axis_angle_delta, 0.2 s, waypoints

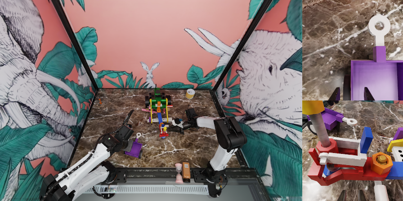R 276 -78 73, -10 92 -37, 99 11 2, 14. L 166 209 91, 36 -11 -93, -26 -96 1, 29. Camera -118 71 880, 63 -2 -77, 0 -100 2

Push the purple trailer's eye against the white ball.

right position: 0.0 0.0 0.0; gripper: 1.4
left position: 0.1 0.0 -0.1; rotation: -0.30 -0.79 -0.53 0.3; gripper: 2.8
